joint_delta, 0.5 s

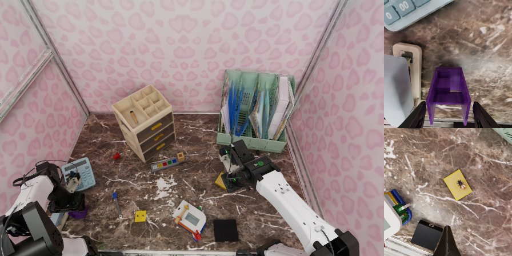R joints 26 72 61 -60 1 0, 248 -191 170, 31 13 -94, 42 -91 1, 0. L joints 33 80 47 -58 0 30, 174 418 68, -2 0 -100, 6 -100 0, 61. Camera -103 -57 912, 63 2 -77, 1 -100 -1

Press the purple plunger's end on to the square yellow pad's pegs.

L498503492517502500501
